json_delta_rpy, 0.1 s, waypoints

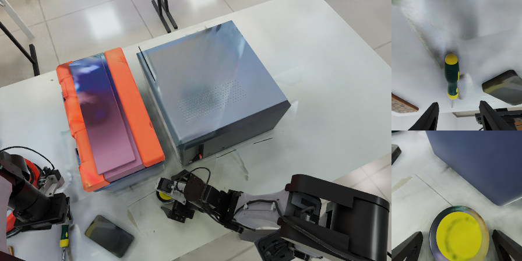R 260 45 14, 53 59 -60, 75 -67 0, 90. L 300 344 62, -31 6 -95, -20 -98 0, 53. Camera 135 15 713, 37 -16 -91, -40 -92 0

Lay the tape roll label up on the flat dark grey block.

{"right": {"position": {"x": 3.2, "y": 2.0, "z": -8.9}, "rotation": {"roll": 0.8, "pitch": -0.1, "yaw": -1.1}, "grip": 0.98}, "left": {"position": {"x": 6.7, "y": 3.9, "z": 36.6}, "rotation": {"roll": -1.1, "pitch": -5.5, "yaw": 0.1}, "grip": 0.59}}
